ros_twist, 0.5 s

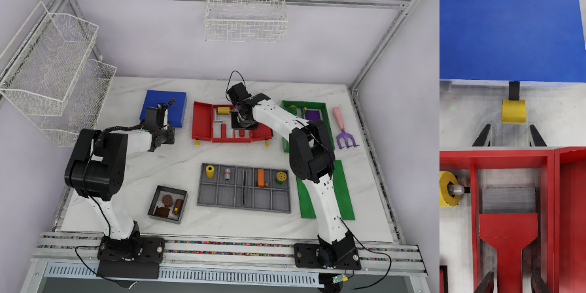R 482 -46 28, 38 1 -93, 5 -100 1, 33. L 431 260 24, 62 -1 -79, -1 -100 1, 32. Camera -110 45 853, 51 0 -86, 3 -100 2

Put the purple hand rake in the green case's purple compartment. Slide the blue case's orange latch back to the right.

right_twist: {linear: {x: -0.002, y: -0.100, z: 0.071}, angular: {x: -0.01, y: 0.02, z: 0.12}}
right_gripper: {position: 0.034}
left_twist: {linear: {x: -0.012, y: 0.093, z: 0.052}, angular: {x: 0.01, y: -0.18, z: -0.07}}
left_gripper: {position: 0.032}
